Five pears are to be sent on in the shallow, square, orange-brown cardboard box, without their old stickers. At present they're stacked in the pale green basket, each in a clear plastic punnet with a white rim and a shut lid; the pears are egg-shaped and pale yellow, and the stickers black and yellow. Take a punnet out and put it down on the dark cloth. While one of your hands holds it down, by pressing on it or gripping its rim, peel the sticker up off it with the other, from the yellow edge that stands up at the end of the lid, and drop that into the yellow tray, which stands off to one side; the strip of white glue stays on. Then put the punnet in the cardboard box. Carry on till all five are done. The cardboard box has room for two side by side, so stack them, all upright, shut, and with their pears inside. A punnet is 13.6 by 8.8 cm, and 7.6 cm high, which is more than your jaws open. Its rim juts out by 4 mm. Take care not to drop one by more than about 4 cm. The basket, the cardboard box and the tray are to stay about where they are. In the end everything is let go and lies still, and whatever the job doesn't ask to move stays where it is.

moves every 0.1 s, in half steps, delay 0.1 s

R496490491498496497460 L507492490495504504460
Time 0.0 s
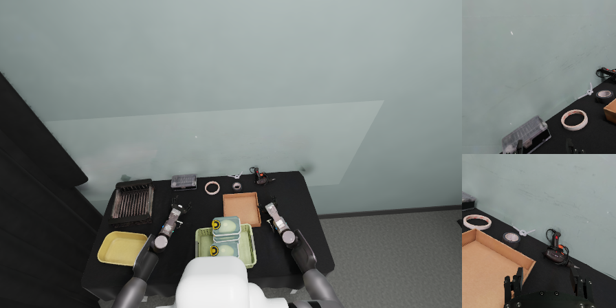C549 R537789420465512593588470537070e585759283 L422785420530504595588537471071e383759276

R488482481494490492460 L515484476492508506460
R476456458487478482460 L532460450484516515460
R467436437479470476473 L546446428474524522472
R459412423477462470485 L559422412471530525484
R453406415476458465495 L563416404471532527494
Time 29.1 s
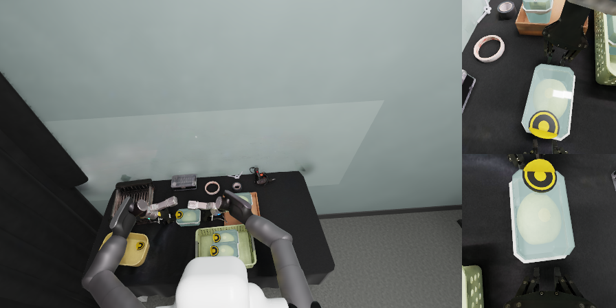C549 R450809406448583521512483598034e538731337 L408806405551581529538509408021e372729306

R506448505492526506500 L490456500483442481500
R495442504490526507500 L490458497481442482500
R488446501490524507500 L493462498481440482500
R474462502492522506500 L498470494481440482500
R460476500492520506500 L504478489481442482500
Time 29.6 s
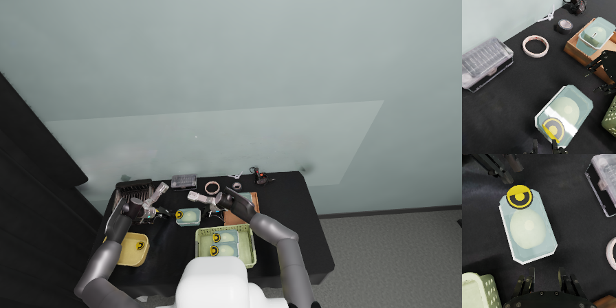C549 R448796407448582526535492594036e541731337 L407796405545579543581485443021e370732300

R446494496492518506500 L512486486481442482500
R439502496494518505500 L521492484483442481500
R446506496494514502500 L525500481484448482500e537568479
R454504495494510502500 L524502482484450482500e539560483
R473504498496508501500 L513504485487464490500
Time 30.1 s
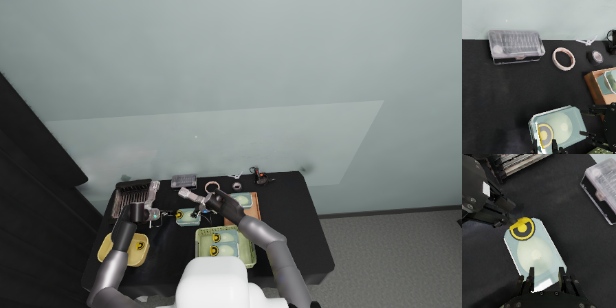C549 R435795406448581528547499588036e531732335 L410793403533580551594466492021e374744295

R484502499498506501500 L513504488491476492500e513520490
R496504501 L507504492496490495500e497500492
R500506500 L495504496
R503504500 L496502498
R503504500 L496502498
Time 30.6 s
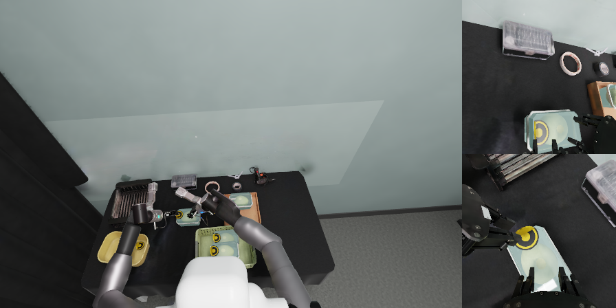C549 R432796406448581529549500587036e527732334 L412794401531580551592462502021e377748294

R503504500 L497502500
R503504500 L496502498
L496502498
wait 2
R501506502 L504510505
R501512502 L507516510
R500518500 L511522514e491484512
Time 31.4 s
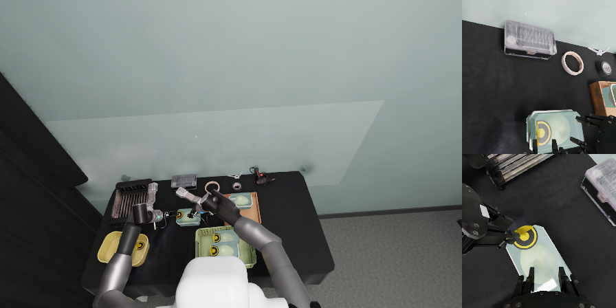C549 R433797407449581530550500587036e527733334 L412796402531581551593463503021e377747295

R500522497 L512524519e488478514
R500520497 L504524515
R499518498 L507520512
R499510498 L506510508502498499479
L505502504502498499479e494490502
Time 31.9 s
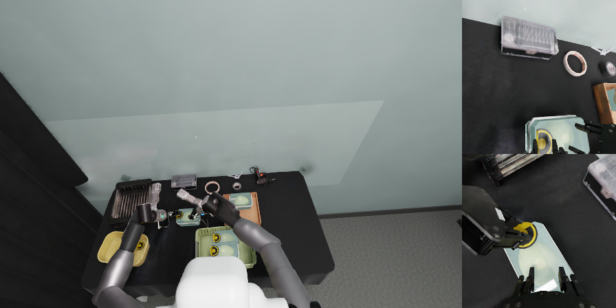C549 R433801406449581529550500587036e526733334 L414800405531580551593463503011e377745297

L503500500500500500489e492490503
hold
L501496502
hold
L505484504
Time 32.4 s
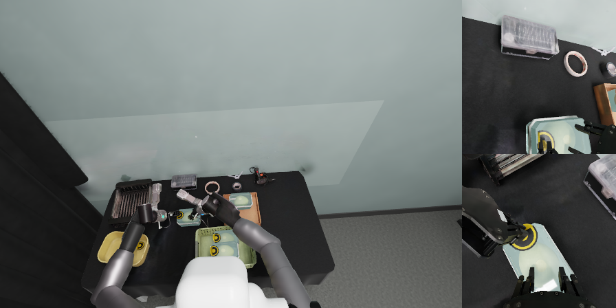C549 R433801406449581529550500587036e526733334 L415801405531580551593463503002e376744298

L509472506
L512462509
L513460510e488474514
R499488498 L506470508e483470511
R500476500e508484511 L495484504
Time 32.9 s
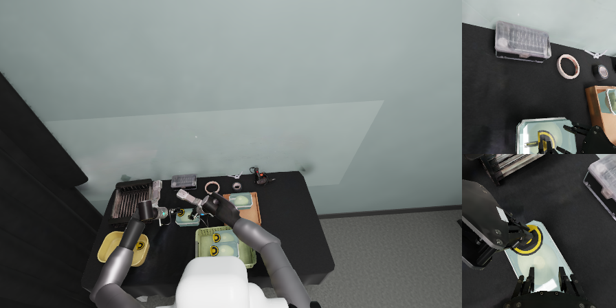C549 R433801406449581529549500587036e526733334 L417793406531580551592462503002e375742299

R500478503e507484510 L496496501
R503490508
R502498503
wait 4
R501494502 L489500488
R501490502 L479500479
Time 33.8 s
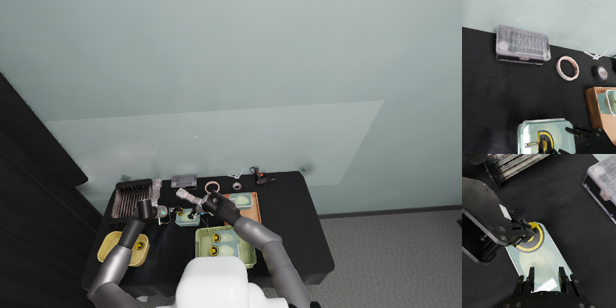C549 R433798406449581529549500587036e528731335 L416793406531580551593462503002e373739298

R508488501502494499478 L451502455
R517488502505488496478 L428500434e438454429
R531496504508482494486 L404502417e429432410
R538502504510478493500 L396504406
R549508505511474492500 L392508401
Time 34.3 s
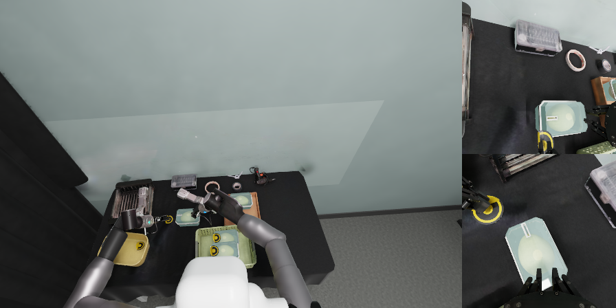C549 R438796406448581526538495592014e533728337 L398792389532579552592461502002e361726282

R552508506514470492500 L391506402
R552508506511472492500 L392506401
R548506504510476493500 L391506400
R536504505510480493500 L393514398495500504499
R528506501508484494500 L395524399495498504499
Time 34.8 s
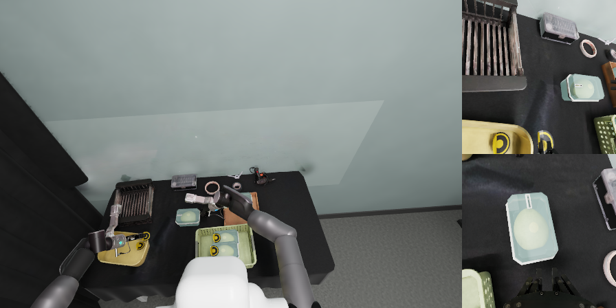C549 R449798407448582522515483597014e542725339 L373792367533579553592461501002e354700265

R517502499505488496500 L418550422495498504499
R513502500502492499500 L442574444494498502499
R507500502 L478566471
R504502502 L493550488
L502522499500500500535
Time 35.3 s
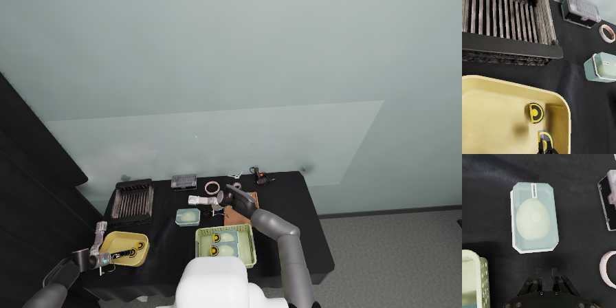C549 R452798407447583521509481598014e544724340 L360803355531580551593462504002e354693264

L500506497500500500535
L502500499500500500526
L502502499500502500507
hold
hold
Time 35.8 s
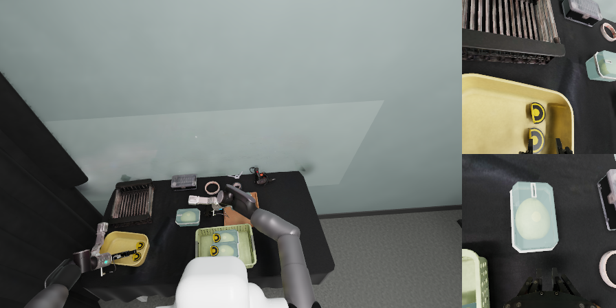C549 R452798407448583521509481598014e544724340 L360805355531580551593462503035e354694264

L502490499501506502500
L503480500504514505500
L510460510510532510478
L519444521515546513478
L539450551521552517485
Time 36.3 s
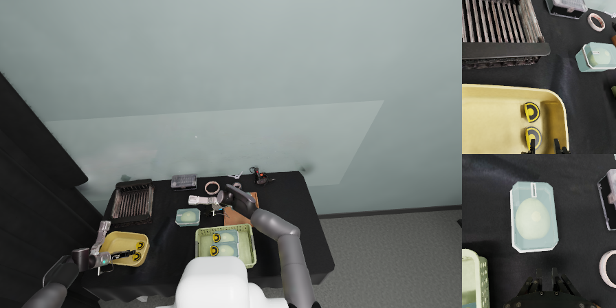C549 R452798407448583521509481598014e544724340 L362799356536580548593469481016e354697265

L559466571522556519500
L587480592521560514500
L597488607521560514500
L604486620525558513500
L609482623525560513500
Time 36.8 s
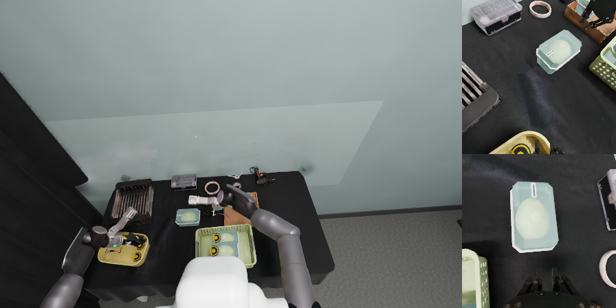C549 R452798407448583521509481598014e544724340 L380796376545581538571493430013e357717274

L607484617524562515500
L603486615522560516500
L589500601519556515500
L577512585517552512500
L550514555512534509500
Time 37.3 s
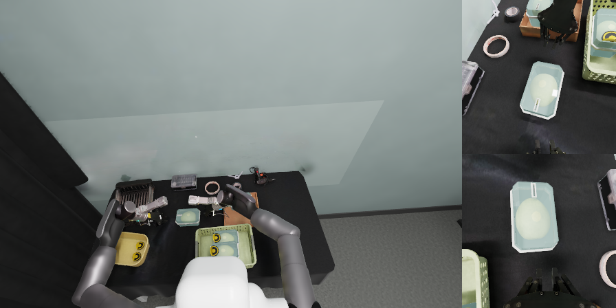C549 R452798407448583521509481598014e544724340 L404797401551582526524516404013e368732298

L530512533506520505500
L508506514502510503500e506486521
L502502503e499484508
L493500500
hold
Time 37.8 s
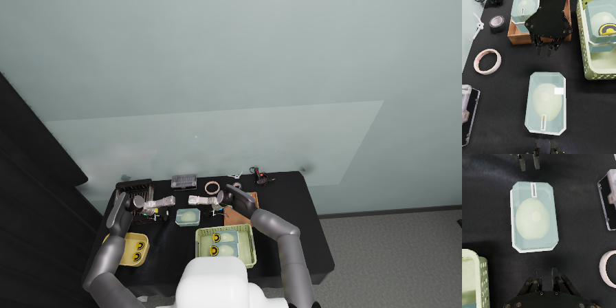C549 R452798407448583521509481598014e544724340 L408799405552582524515519403013e373731307

hold
hold
R500512500 L498514501
R500526500 L500528503
R496550498 L507550500500500503500
R492564499 L510564497
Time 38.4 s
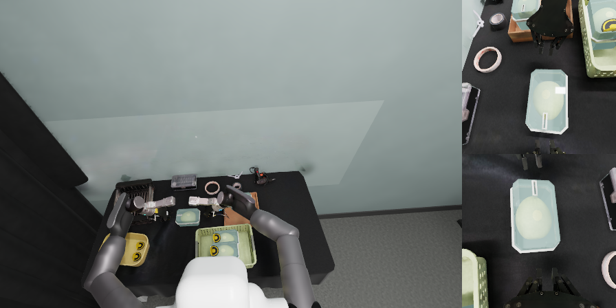C549 R451802407447582521508481598014e542725339 L407802406551582525516520403013e374732307

R482552496 L521554494
R475534497 L526536495e506502508
R473514498 L529516498e502494506
R477506500 L523506497
R480486497 L520484500
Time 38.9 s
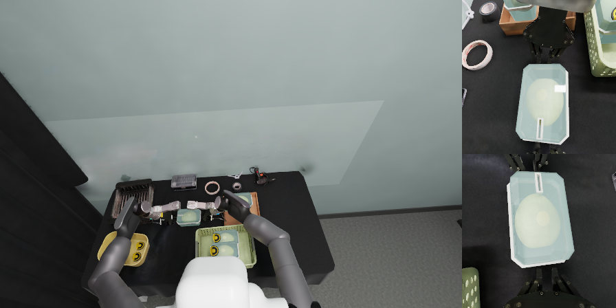C549 R448812408449583521509481598014e535728338 L411812405549584524516519403013e375733308

R485468494 L518468501
R492434493 L522436503
R500408497 L531410504
R530394500 L560396507
R556394498 L586396505e492464513
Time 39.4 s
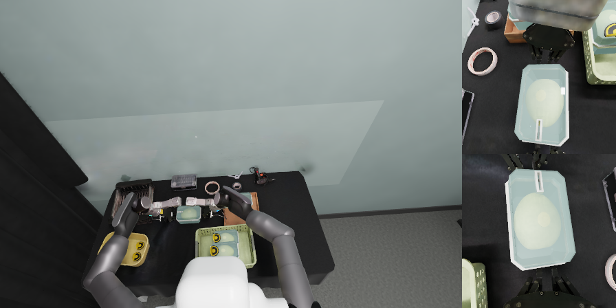C549 R451798407449584520509481598014e544723339 L415798405548584524517518403013e374730309

R590422499 L620424502502504496500e508476524
R607450499 L631456501
R623478500 L648482496502506499500
R623488500e597500466 L650490496503506498500
R624494498e589502462 L652496495502506496500
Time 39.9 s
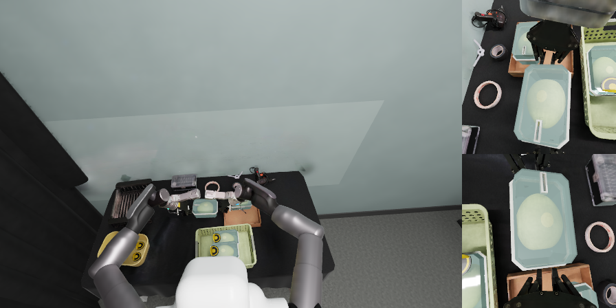C549 R477788407449583521509481598014e567717337 L441788406549584525518519403013e378728314

R623496497 L649496495
R623496497 L648496493
R623496497 L649494495
R608498496 L634496494
R592498498 L618496493
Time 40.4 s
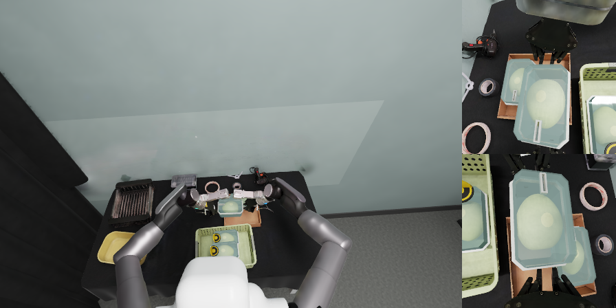C549 R513788407449583521509481598014e587716327 L477789406549583525517519403013e395732325

R559496498 L584494494
R533496497 L559492495
R506494498 L532494496
R496494498 L521494494
R489494498 L515492496
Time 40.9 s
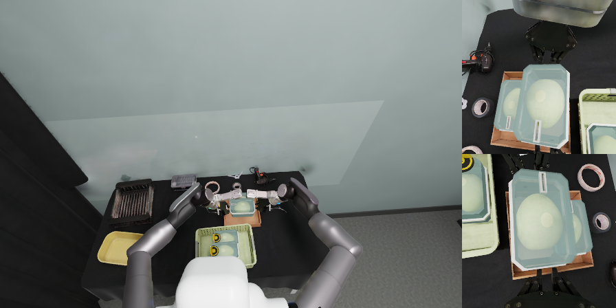C549 R524788407449583521509481598014e592715323 L488789406549583525517519403013e404733328

R489494498 L515492496
R488494497 L514494495
R488494497 L514494495
R489494496 L512494496
R489494496 L512494496
R489496498 L512494496
R489496498 L512494496
R489494498 L512494496
R489494498 L512494496
R489496498 L512494496
R488496497 L512494496
R488494497 L512494496
R489506498 L512504496
R489516498 L512516496
R489542498500496500500 L512544493500500500500
R489564498500494500500 L511564492499498498500
R488574497500494503500 L512574489499498498500
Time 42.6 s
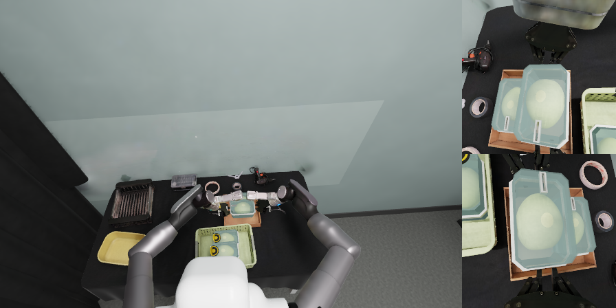C549 R524794408449583521508480598014e591717323 L488794406549583526518520404013e405735328

R488576497500494503500 L511576492
R488558497 L511558492499500498500
R488540497 L511540492
R489526498 L512524496
R488520497 L512520496
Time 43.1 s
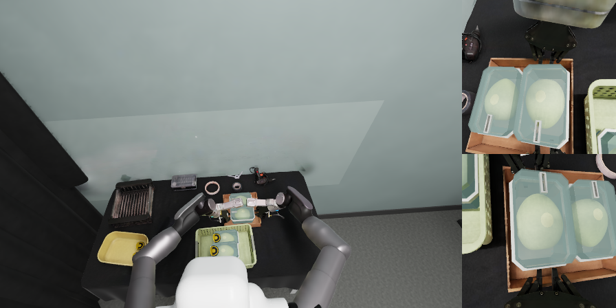C549 R524809408448583520506481598014e586723325 L488809405548584527520519404013e407741325

R498508497 L499508496
R507498500 L489498496
R517482499 L485474497
R527468502 L480456497
R519430505 L485414504
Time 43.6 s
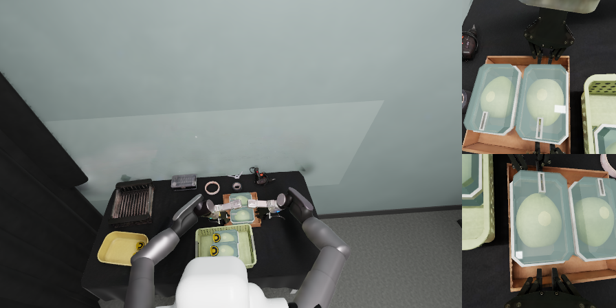C549 R525808407447583518504481598014e587722325 L486807404550583526518519404013e405740325

R509402506 L492386506
R501384504 L498368507
R500384497 L497366502
R490410467500500500507 L485394481502500499507
R480436440500500500507e541486459 L476422458502500499507
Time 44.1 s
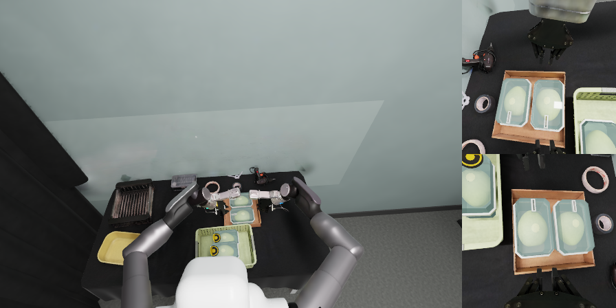C549 R525783404447583518505482598016e595714320 L485778402550583526519519404015e397731326

R470464407500498500505e546496448 L459464420498500501505
R462478391498498501500 L452486394
R460486382497496500500 L445502378
R462484383 L444504377497500500500
R462484383497498500500 L446504376
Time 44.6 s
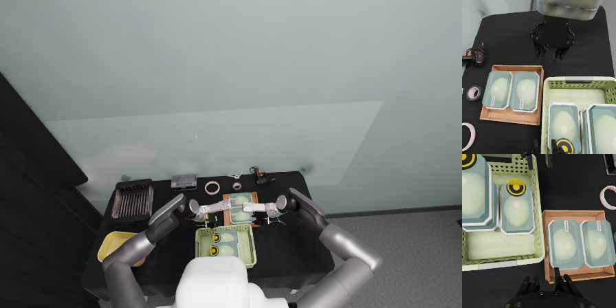C549 R515777377447583516503483598020e604711309 L473773376550583524518517403019e381732314

R460484382 L444504377497500500500
R465486398497498500500 L448504386
R470488407 L453504398498500501500
R481492439 L466504428e457476440
R488496461500498500500 L476504455e471474462
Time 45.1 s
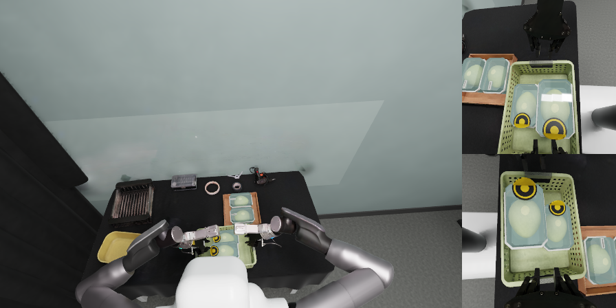C549 R506774352446583513501485599020e609710301 L463773349551583522518515403019e367732296

R498500487 L484502482
L492502493
R505500504
R505500504
R504500502
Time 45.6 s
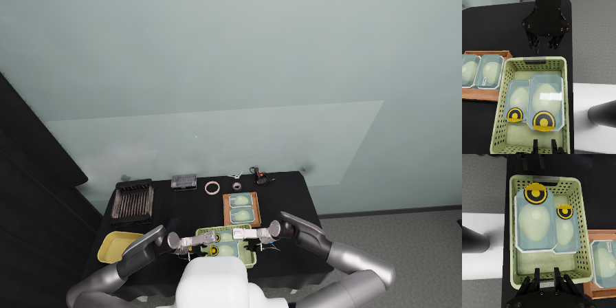C549 R505773351446583513501485599020e609710300 L461773347550584522518515403019e364729291

hold
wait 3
R498512501 L501512502
R497524500 L501524502497500500500
R496548498 L499548498
R496566498 L498566501
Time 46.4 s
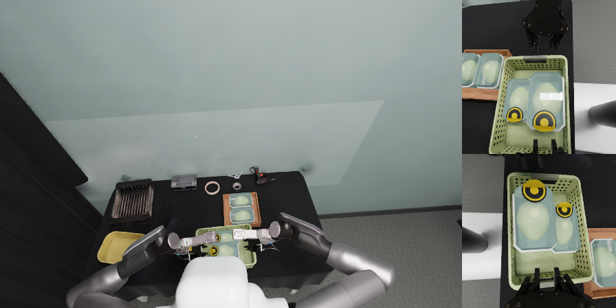C549 R505777351447583514501484599020e609711300 L461776348550583523518516403019e364730291

R491570494 L502572496
R487564492 L506568495496502501500e503510498
R480546493 L519546495e510510510
R475530494 L523528497
R474514495 L524512502
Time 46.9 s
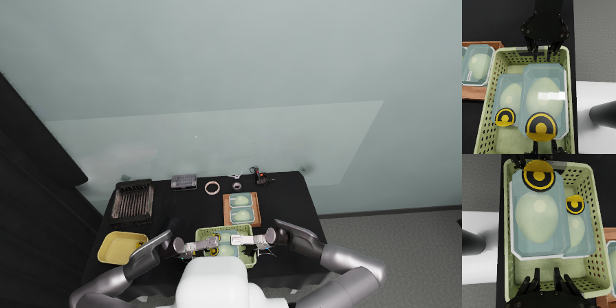C549 R501791351447583514501485599020e606716303 L464791348550584521517514402019e365734290

R476506495 L521504501
R482484493 L516484501
R487466492 L514466499
R488454497 L512456499
R489454498 L513454500
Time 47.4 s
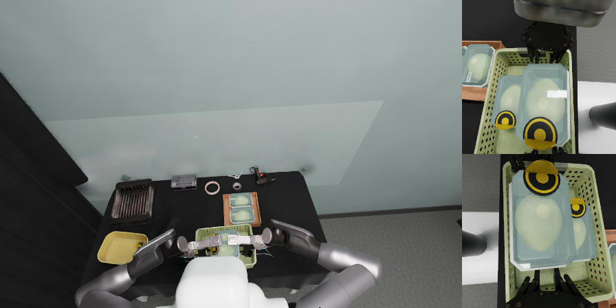C549 R500788351448584513502486599020e605716306 L465788348549585521518514403019e367735293

R490470497 L512470499
R490484497 L512484499e498490507
R490492493 L512492496e498490507
R488492494 L510494497
R488494494 L510494497
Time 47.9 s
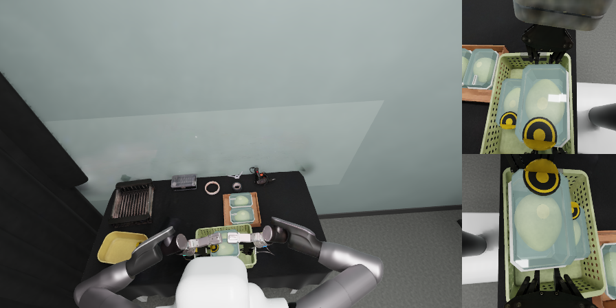C549 R500785351448584514503485599020e605715305 L465785348549585521518514403019e367733295

R490494493 L512494496
R490492493 L512494496
R488492494 L509494496
R488494494 L510494497
R488494494 L512494496
R488492494 L510494497
R488492494 L510496497
R488494494 L512496496
R483486501 L505488504
R476480508 L498482511
R454480535501498502500 L475482537
R434486555 L455486559
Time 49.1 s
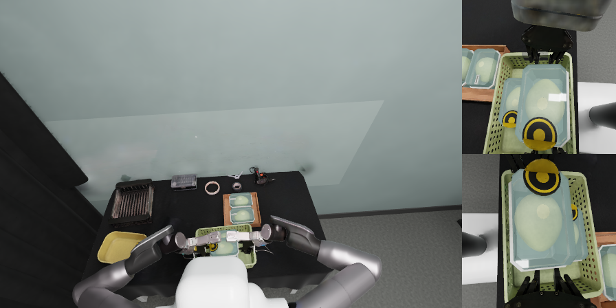C549 R498784355449585514503486599020e601716310 L462783352550584520517513402019e366730295

R413486577501498504500 L433492584502502499500
R403490587 L423496594502504499500
R398488590501500504500 L418496597
R398488590 L418496597
R399490592 L419496599502502499500
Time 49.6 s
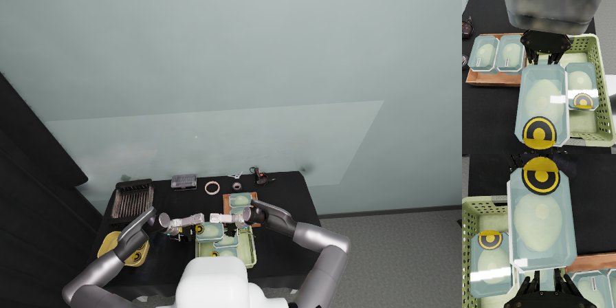C549 R479784375449585515505486599020e584719327 L444783372550584520516514402019e363724295

R400490593 L422496599
R403502591501500502500 L423506597499502498500
R403514591 L424518595
R417548573 L439550582499502498500
R432574559500500500500 L454578565e536506548
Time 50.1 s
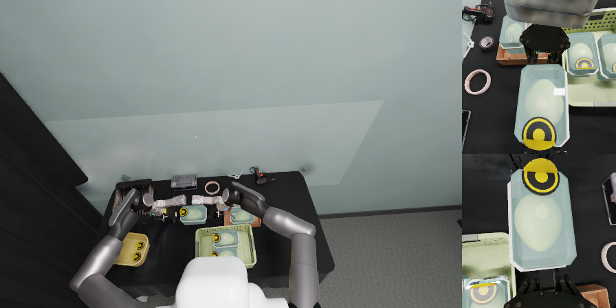C549 R456788401448584516506485599020e554721339 L420787399550584520514515402019e369724305

R456596528 L477596535e532512536
R470598507 L491598517
R484580499 L505578504
R488556494 L510558497
R490534493 L512536499
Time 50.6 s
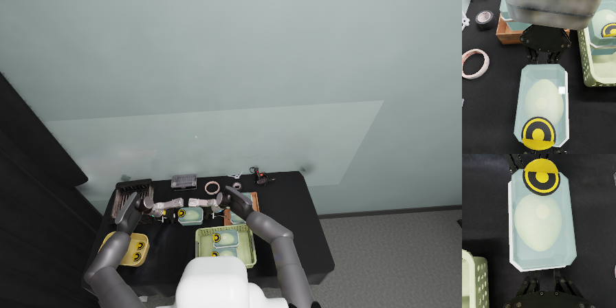C549 R451808406449584516506485599020e537727338 L415807404550584519514514402019e375727311

R490524493 L512528499
R494510495 L499512498
R499500496 L487502500
R509496498 L480490500498494497500
R517496499 L474482502496484495500
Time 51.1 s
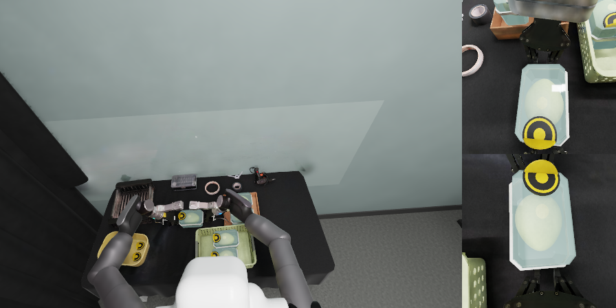C549 R451812405448584515505486599020e537730337 L414812403552583519515513402019e375729311

R520486503500504503516 L478470504491466492500
R517476502497510502516 L488464501488452487500
R510456503495516504510 L494458499485446484500e471488469
R501442502494520505500 L493456498482442483500e474490469
R491440502492522506500 L493458498482440483500
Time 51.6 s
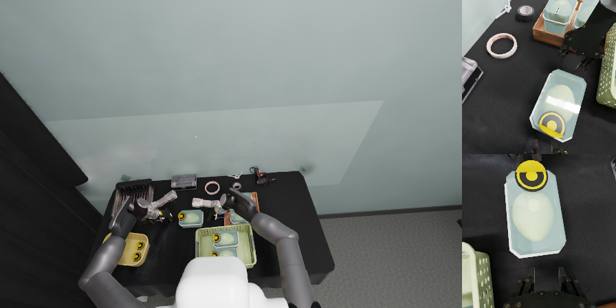C549 R455806405448584517515489598036e543729338 L411803404551581530552499414019e371728306

R484444502493522508500 L499458498484440482500
R467458500495518506500e492510496 L504470492482442483500
R456474498494516505500 L510476490482440483500
R440488493494516505500 L519486485483440481500
R432496494495514504500 L527492482483442481500
